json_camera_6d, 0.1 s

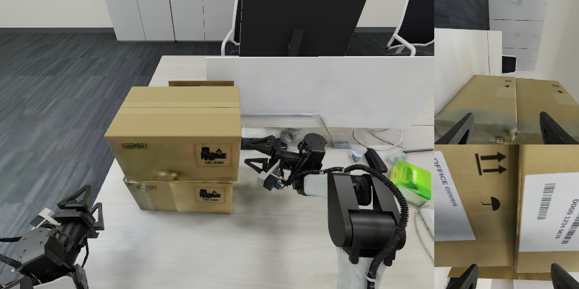R 100 27 720, -96 -18 19, -1 -71 -70, 75. L -337 145 623, 1 -66 76, -5 -75 -65, 74. Camera 693, -1 -71 -71
{"right": {"position": [0.100, 0.027, 0.720], "rotation": [-0.265, 0.676, -0.687, -0.007, -0.714, -0.700], "gripper": 0.075}, "left": {"position": [-0.337, 0.145, 0.623], "rotation": [-0.999, 0.033, 0.040, -0.052, -0.755, -0.654], "gripper": 0.074}}

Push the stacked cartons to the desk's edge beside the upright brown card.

{"right": {"position": [0.093, 0.028, 0.720], "rotation": [-0.267, 0.671, -0.691, -0.007, -0.719, -0.695], "gripper": 0.075}, "left": {"position": [-0.337, 0.137, 0.615], "rotation": [-1.000, 0.007, 0.015, -0.015, -0.729, -0.685], "gripper": 0.075}}
